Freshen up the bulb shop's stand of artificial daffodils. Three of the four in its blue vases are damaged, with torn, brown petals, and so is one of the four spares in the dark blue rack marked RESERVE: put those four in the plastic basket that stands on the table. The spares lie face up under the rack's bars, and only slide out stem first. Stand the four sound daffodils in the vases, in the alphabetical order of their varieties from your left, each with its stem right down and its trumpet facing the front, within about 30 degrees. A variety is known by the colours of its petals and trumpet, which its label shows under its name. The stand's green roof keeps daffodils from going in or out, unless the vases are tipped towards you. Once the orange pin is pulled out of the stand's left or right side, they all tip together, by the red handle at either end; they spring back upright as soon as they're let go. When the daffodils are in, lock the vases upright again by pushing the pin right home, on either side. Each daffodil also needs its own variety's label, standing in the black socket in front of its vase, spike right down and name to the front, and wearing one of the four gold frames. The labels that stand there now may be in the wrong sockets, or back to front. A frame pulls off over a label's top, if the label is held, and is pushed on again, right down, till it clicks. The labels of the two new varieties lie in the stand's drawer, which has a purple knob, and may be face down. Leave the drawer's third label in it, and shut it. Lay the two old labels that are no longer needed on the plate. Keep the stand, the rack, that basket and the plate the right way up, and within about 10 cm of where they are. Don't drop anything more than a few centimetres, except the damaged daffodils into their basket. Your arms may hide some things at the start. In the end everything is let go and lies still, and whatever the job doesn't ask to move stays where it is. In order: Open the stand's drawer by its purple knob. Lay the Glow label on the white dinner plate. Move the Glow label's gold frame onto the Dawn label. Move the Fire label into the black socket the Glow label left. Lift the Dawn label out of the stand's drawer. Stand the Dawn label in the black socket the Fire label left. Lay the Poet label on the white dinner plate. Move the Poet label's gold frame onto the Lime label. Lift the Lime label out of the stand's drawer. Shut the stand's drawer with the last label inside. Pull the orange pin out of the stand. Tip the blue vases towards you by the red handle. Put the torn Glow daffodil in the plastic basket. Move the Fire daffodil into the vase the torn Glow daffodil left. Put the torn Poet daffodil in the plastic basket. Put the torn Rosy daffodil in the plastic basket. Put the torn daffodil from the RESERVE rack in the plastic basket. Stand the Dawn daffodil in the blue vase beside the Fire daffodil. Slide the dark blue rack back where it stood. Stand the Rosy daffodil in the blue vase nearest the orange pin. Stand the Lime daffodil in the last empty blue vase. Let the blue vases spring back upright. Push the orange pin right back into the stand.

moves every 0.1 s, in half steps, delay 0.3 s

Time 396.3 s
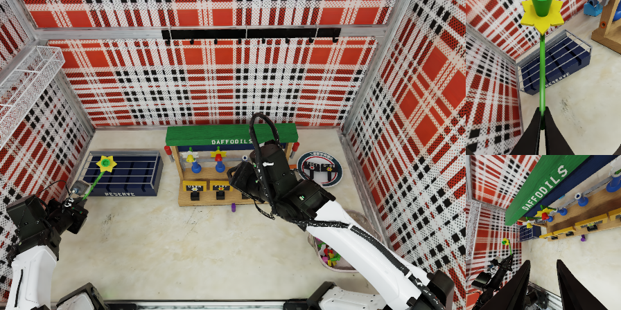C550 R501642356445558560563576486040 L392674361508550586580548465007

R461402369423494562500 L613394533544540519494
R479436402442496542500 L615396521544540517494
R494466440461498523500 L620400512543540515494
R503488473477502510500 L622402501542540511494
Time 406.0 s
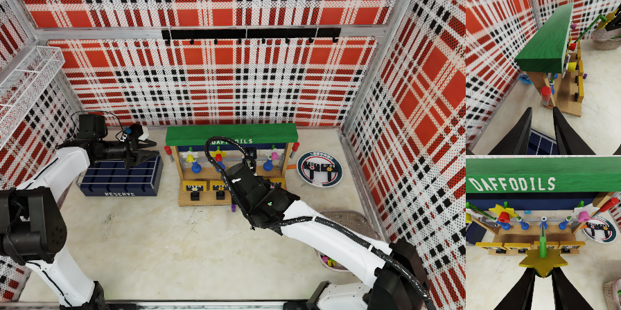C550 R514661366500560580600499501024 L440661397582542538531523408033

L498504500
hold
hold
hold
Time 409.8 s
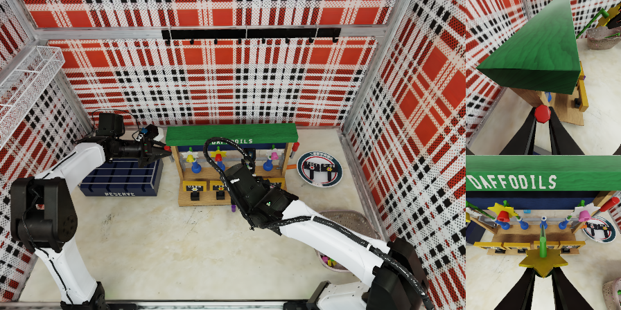C550 R514662366500560580600499501024 L450667400585543531524520405019

L501506482529502501490
L501506482525500502490
L501508480525500502490
L501510480527500501490
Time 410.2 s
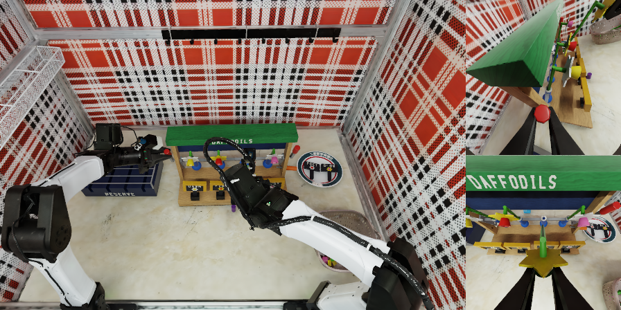C550 R514662366500560580600499501024 L450667397585536539524538411019

L501510480529502501490
L501510480529500501490
L500510478529500501490
L499508484519500503490
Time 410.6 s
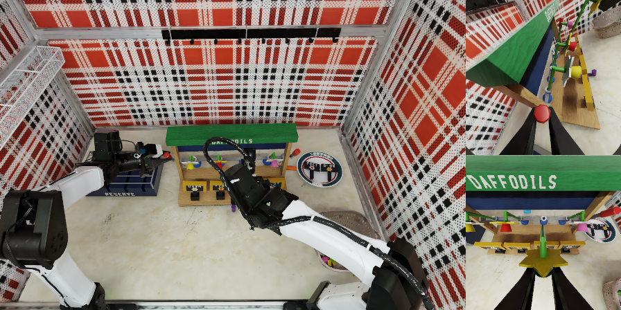C550 R514662366500560580600499501024 L450668395585531543524550417019

L500506488511500502490
L500504490
L500504490
L500504490
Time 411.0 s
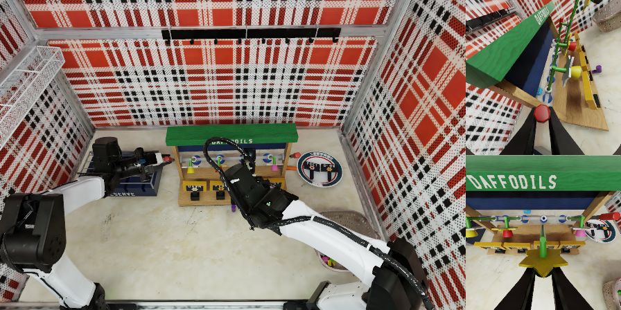C550 R514662366500560580600499501024 L450669394585526546524559423019

L500504490
L501504492
L499502492
L499502494
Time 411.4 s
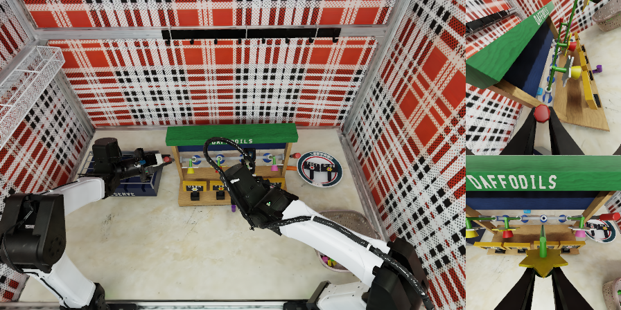C550 R514662366500560580600499501024 L450669393585525547524560424019

L499502494
L499502496
L499502496
R506494511 L499502496
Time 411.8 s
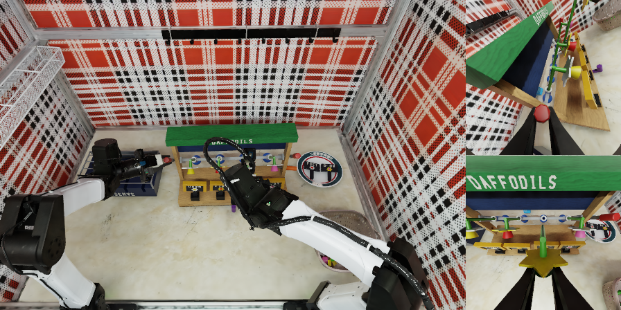C550 R514662366500560580600499501024 L450669393585525547524560424019

R510488521501500504490 L499502496
R511484529 L499502496
R511484527 L500502498
R502486526
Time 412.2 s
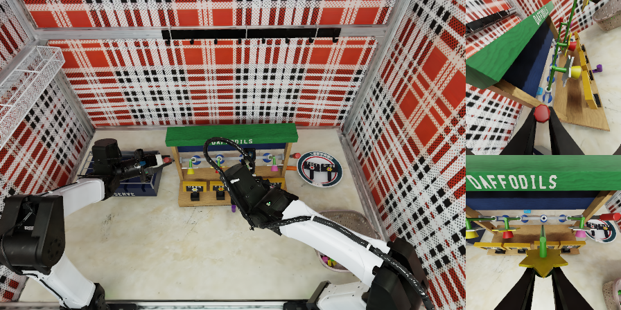C550 R513662367499561579600499501024 L450669393584526547524560424019

R500490524
R499490527
R499490527
R496490525504500501490
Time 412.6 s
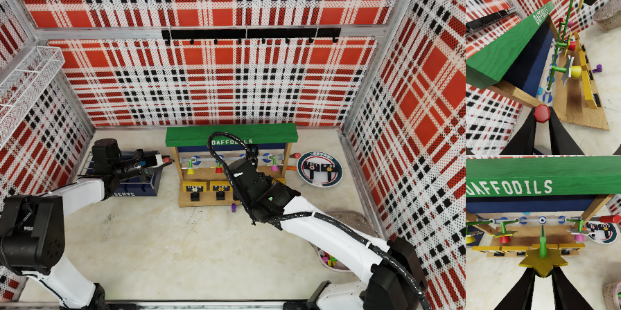C550 R515662369499562579600500501024 L450669393584526547524560423019

R496490525
R498488521
R501486516
R502484512
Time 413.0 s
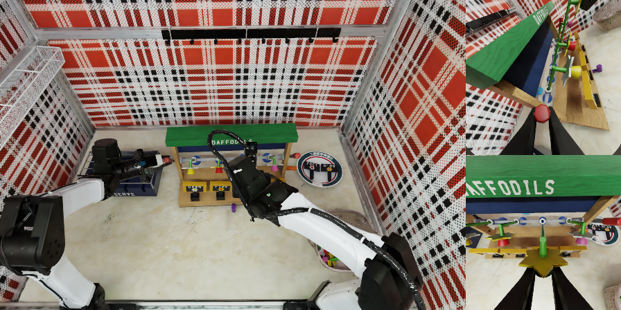C550 R514662372500562578600499501024 L450669393584526547524560424019

R502484512
R502486510
R499490506
R498494502
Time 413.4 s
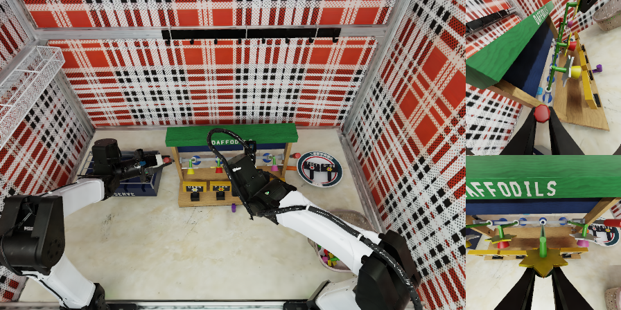C550 R514662373500562579600500501024 L450669393584526547524560424019

hold
hold
hold
hold
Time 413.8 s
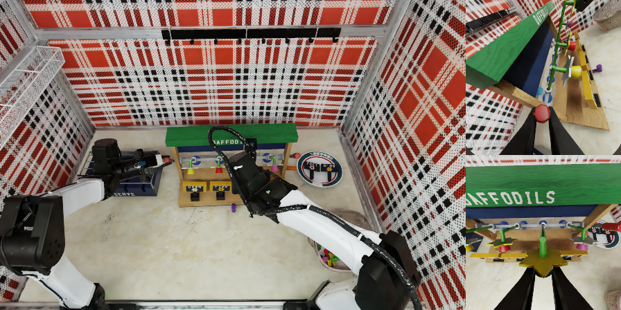C550 R514661374499561580600500501024 L450669393584526547524560424019

R500504502498502498490
R499506506
R497510509
R499518508495504495490
R500518510495504495490
R502516510495504495490
R505512505495504497490
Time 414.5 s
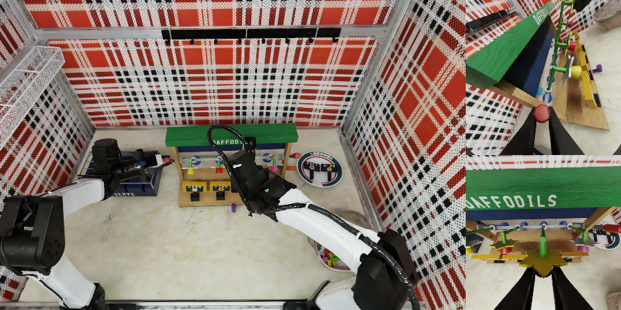C550 R513661375499561579600500501024 L450669393584526547524560424019

R507514503495504497490
R508516501495504497490
R508518499495502497490
R508518499495502495490
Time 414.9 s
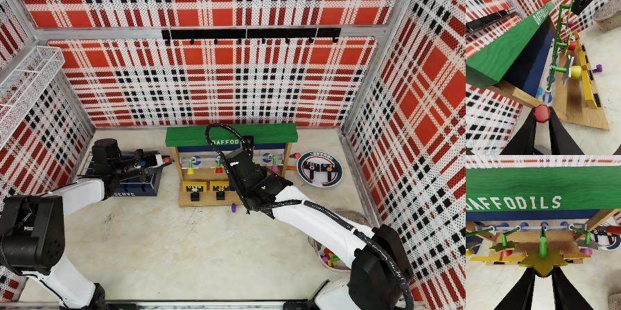C550 R512661376500561579600500501024 L450669393584526547524560424019

R508518499495502497490
R508516499495502497490
R508516499495502497490
R508516499495502497490
R508516499495502495490
R507504484500500498490
R509494470502498502490
R510496476
R509498484500500500490
R503492493
R501490494
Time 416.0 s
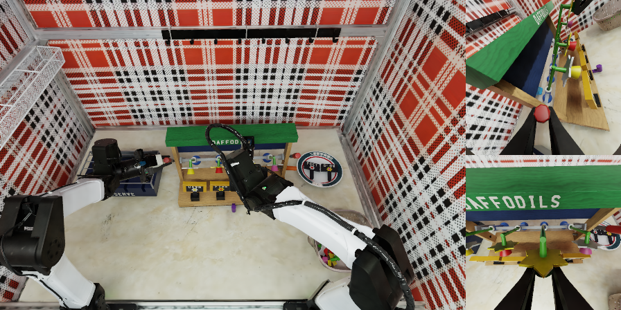C550 R514662375500561579600499501024 L450669393584526547524560424019

R499488494
R499488494
R499488494
R499488494
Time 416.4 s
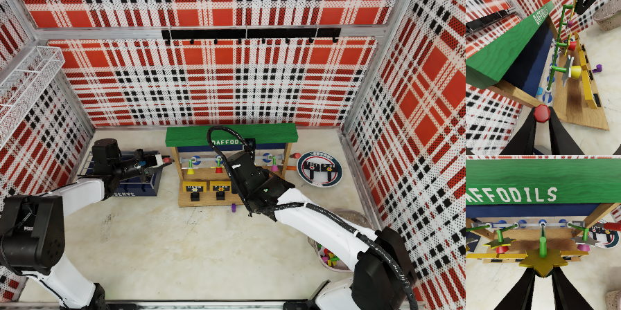C550 R514662374500562579600499500024 L450669393584526547524560424019

R499488494
R499488494
R501488496
R502490498
R500494498
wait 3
R494502499
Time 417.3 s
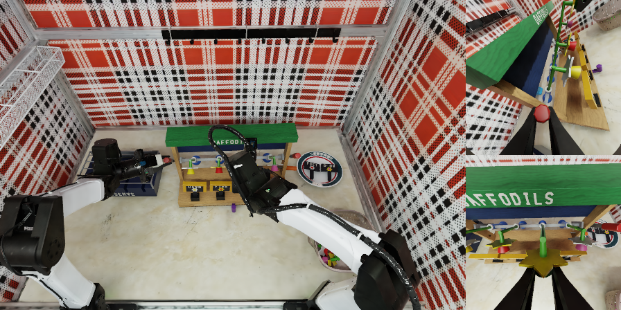C550 R514661374500561579600500500024 L450669393584526547524560424019

R489502498500498498490
R492504499
R494504501
R496504503
R496504503
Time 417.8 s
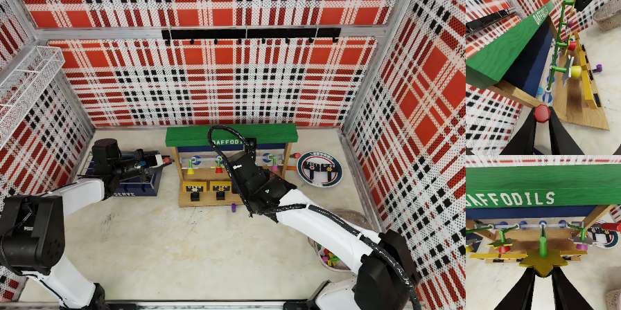C550 R514661374500561579600500500024 L450669393584526547524560424019

R496504503
R496504503
R496504503
R496504503
R496504503
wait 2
R498496500
R498496500
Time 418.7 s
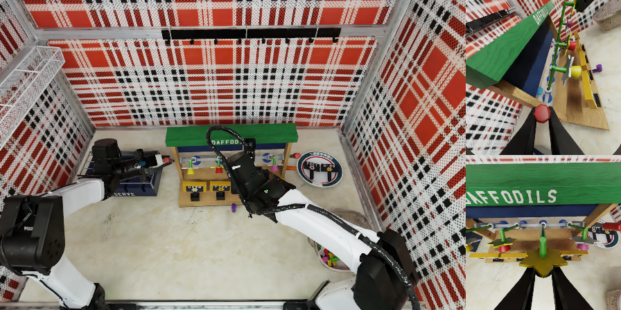C550 R514662374500561579600499501024 L450669393584526547524560424019

R500496500
R500496502
hold
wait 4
R506500501
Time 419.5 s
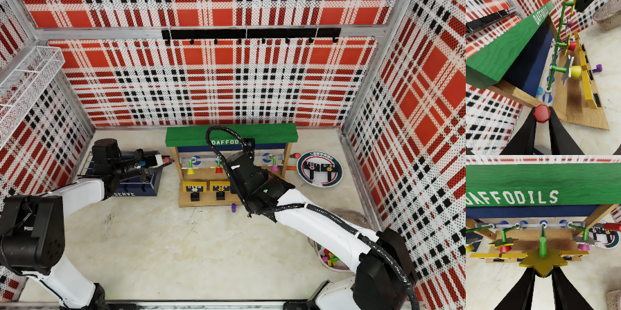C550 R513661374500561579600499501024 L450669393584526547524560424019

R509500503500502500490
R509500503
R506500501
R506500501
R506500501
R506500501
R504500499
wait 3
R500502502
R501504504
R499508506498502498490
R497510509
R494510511
R494512513498502498490
